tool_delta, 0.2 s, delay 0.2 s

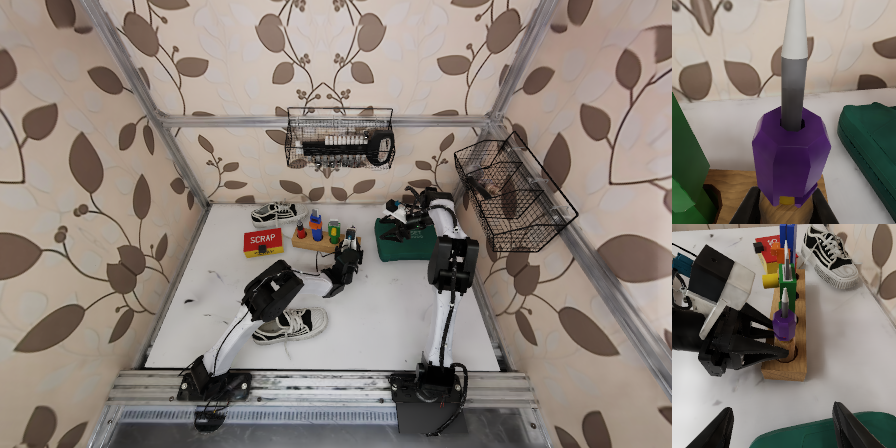R 160 754 594, -85 52 11, 13 2 99, 68. L 50 834 602, 18 19 97, 98 1 -18, 30. Camera 912, -1 77 63, 100 1 0

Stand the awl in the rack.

R500500500500500500499 L501501500500501499514
